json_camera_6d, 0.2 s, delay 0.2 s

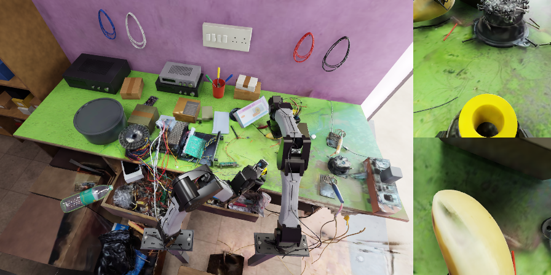R 367 -14 1140, 30 43 85, 30 80 -52, 35. L 247 162 1017, 68 -26 69, 66 62 -43, 54. Camera 983, -2 -57 -82
{"right": {"position": [0.367, -0.014, 1.140], "rotation": [0.905, -0.409, -0.115, 0.298, 0.803, -0.517], "gripper": 0.035}, "left": {"position": [0.247, 0.162, 1.017], "rotation": [0.315, -0.745, -0.587, 0.664, 0.615, -0.425], "gripper": 0.054}}

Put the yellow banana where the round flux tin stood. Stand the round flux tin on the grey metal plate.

{"right": {"position": [0.307, 0.038, 1.048], "rotation": [0.909, -0.386, -0.154, 0.274, 0.836, -0.476], "gripper": 0.032}, "left": {"position": [0.188, 0.197, 0.986], "rotation": [0.302, -0.730, -0.613, 0.636, 0.633, -0.440], "gripper": 0.051}}
